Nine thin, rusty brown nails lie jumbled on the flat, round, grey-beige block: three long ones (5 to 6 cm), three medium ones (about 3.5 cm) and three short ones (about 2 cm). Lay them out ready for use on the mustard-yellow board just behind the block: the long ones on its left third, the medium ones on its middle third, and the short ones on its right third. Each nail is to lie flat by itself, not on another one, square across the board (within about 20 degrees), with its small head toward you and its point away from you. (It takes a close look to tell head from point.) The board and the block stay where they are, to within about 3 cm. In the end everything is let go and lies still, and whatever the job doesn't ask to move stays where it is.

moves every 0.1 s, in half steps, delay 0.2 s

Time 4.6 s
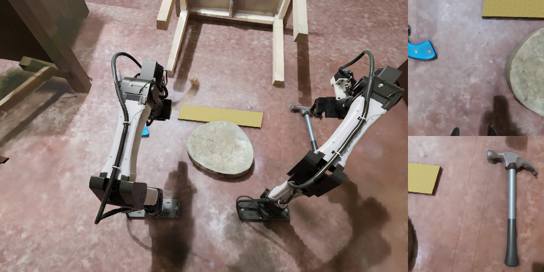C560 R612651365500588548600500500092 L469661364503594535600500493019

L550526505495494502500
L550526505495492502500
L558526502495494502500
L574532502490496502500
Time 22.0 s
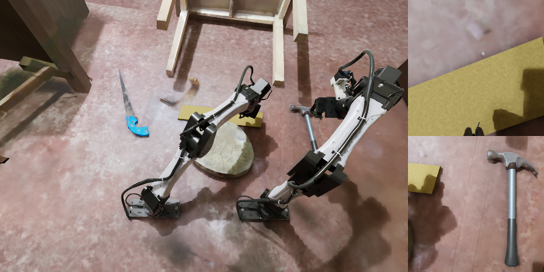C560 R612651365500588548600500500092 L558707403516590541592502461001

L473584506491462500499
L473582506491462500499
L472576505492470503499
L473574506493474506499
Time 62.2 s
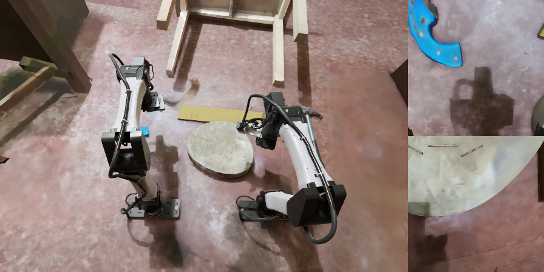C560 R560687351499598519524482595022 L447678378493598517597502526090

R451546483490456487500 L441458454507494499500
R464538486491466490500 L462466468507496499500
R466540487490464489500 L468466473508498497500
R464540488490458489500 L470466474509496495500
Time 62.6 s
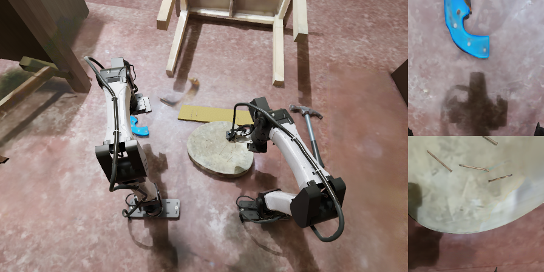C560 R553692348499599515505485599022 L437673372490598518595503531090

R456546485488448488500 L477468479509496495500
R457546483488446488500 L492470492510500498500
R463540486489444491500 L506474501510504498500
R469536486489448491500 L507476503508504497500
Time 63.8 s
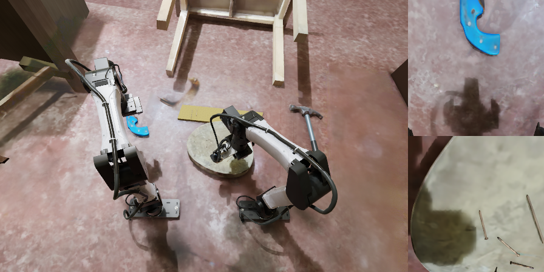C560 R540703345502600503450498586022 L434669369492597521594500533090

R482516492491468500500
R485512495494476499500
R488506497497484501500
R491502500499490502500
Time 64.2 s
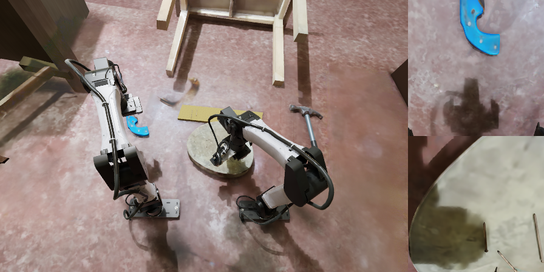C560 R539705344503600499439502579022 L434669369492597521594500533090

R491502500499492502500
R491502500499492502500
R493502501499494502500
R494502499
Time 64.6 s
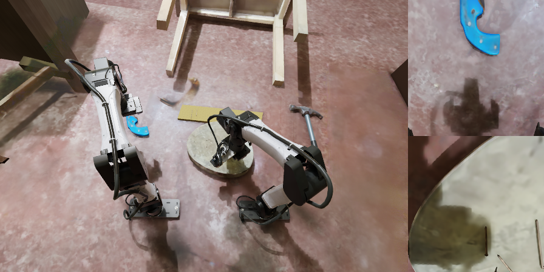C560 R538705344502600499437502578022 L434669369492597521594500533090

R496500500
hold
hold
hold
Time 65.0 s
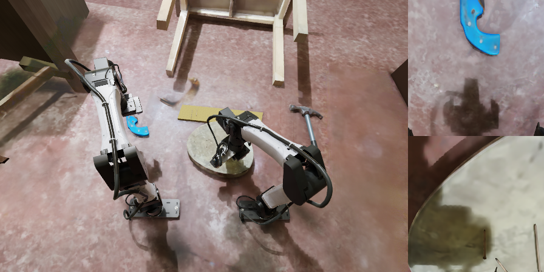C560 R538705344502600499436502577022 L434669369492597521594500533090

hold
R497512503500498500500
R492522503500496500500
R494530499498494499500
R501526492497496497500
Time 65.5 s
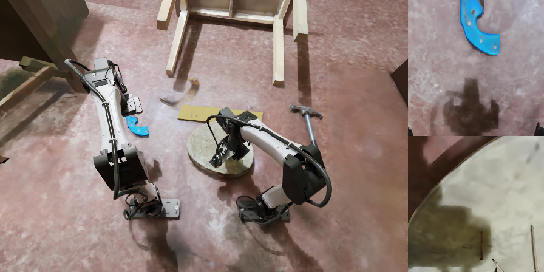C560 R536706345501600500435500576022 L434669369492597521594500533090

R508526486495498496500
R510526487495498496500
R510526487495500496500
R511526485493500495500
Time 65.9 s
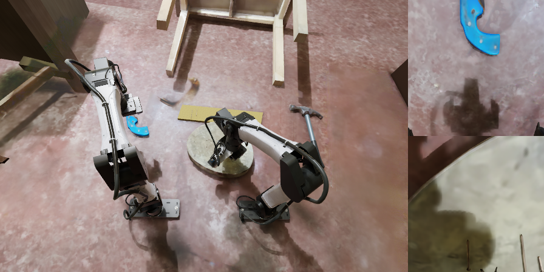C560 R535708346500600501433499575022 L434669369492597521594500533090

R511522485495500496500
R511522485495500496500
R511520485495500496500
R513520486495500496500
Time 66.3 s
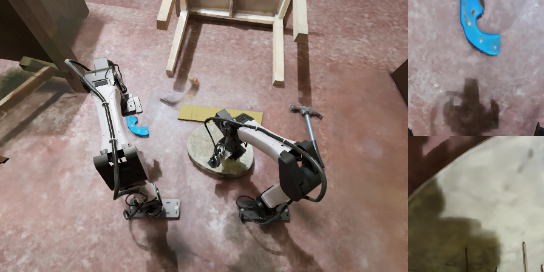C560 R535710346500600501433499574022 L434669369492597521594500533090

R513520486495500496500
R513522486495500496500
R513518486495500496500
R513516486493502495500
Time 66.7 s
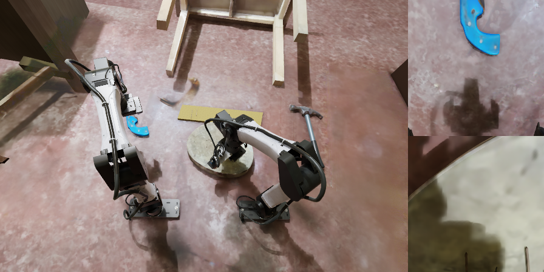C560 R535711346500600502433499574022 L434669369492597521594500533090

R511514485495502496500
R511514485495502496500
R513512486495502496500
R513512486495502496500
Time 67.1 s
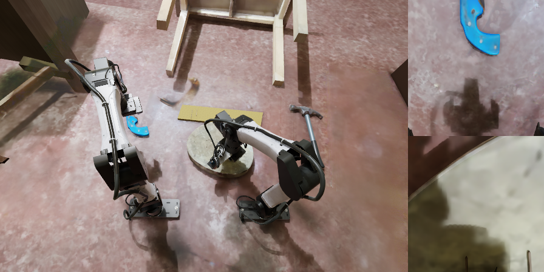C560 R535712346500600501433499574022 L434669369492597521594500533090

R509508491
R507504494
R507504494
R507504494
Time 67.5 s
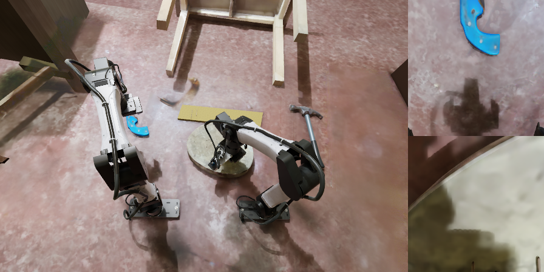C560 R536713345501600500433500574022 L434669369492597521594500533090

R506504496
R506504496
R506504496
R504504495
R504504495
R503504497
R503504497
R503504497
R503504497
R503504497
R503504497
R503504497
R503504497499500497478
R503504497499500497478
R503498499498500499494
hold
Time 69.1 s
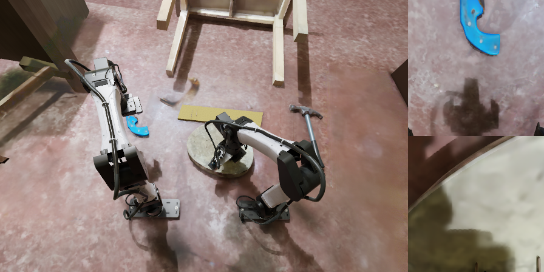C560 R536713345501600500433500574001 L434669369492597521594500533090

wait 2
R500486500
R500474500
R499454502
R491436516507500503500
R483438529512500507500
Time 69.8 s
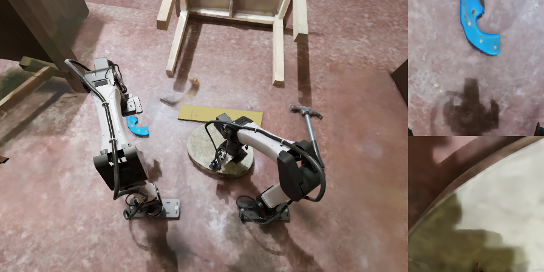C560 R538712341505600494433507574001 L434669369492597521594500533090

R479450532516500509500
R483462529514500508500
R484464526514500508500
R484464526514500508500
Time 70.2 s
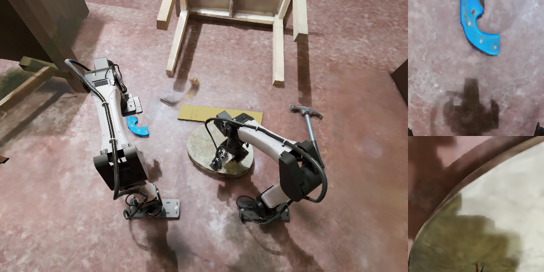C560 R538709342505600494433508574001 L434669369492597521594500533090

R484464526514500508500
R488472523510500507500
R492484514505500502500
R498494505
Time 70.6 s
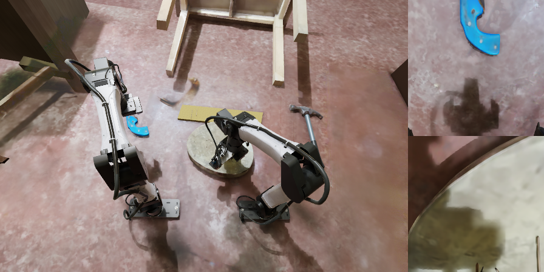C560 R536705344502600499433502574001 L434669369492597521594500533090

hold
hold
hold
R501500513500516500500
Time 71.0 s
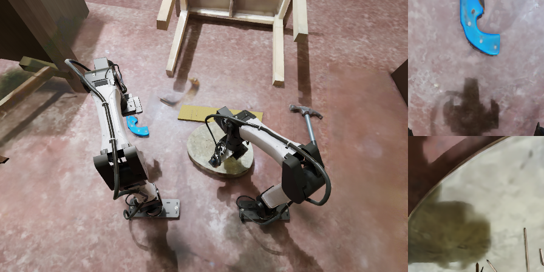C560 R536705345501600500433501574001 L434669369492597521594500533090

R499502526500534500500
R499504541500548500500
R503510552496556498500
R505512557496558498500
R506512562496558498500
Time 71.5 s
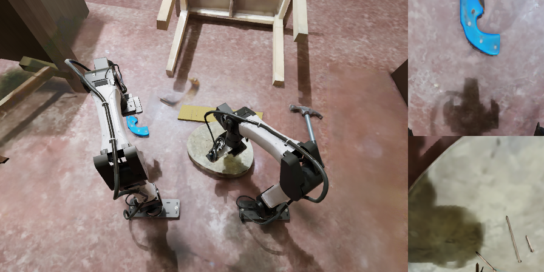C560 R535703350500600501447500585001 L434669369492597521594500533090

R506512562496558498500
R505512563496560498500
R506512562496560498499
R506514562496560498500
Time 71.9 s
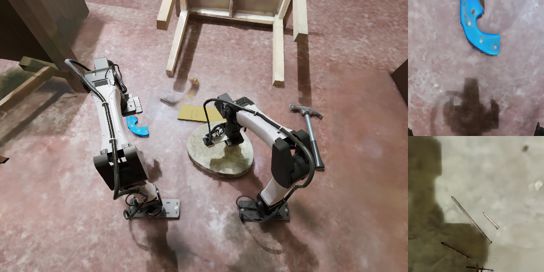C560 R534704361500600501473499596001 L434669369492597521594500533090

R506514560496560498500
R508516560496560500500
R508516560496560500500
R507516562494560499500
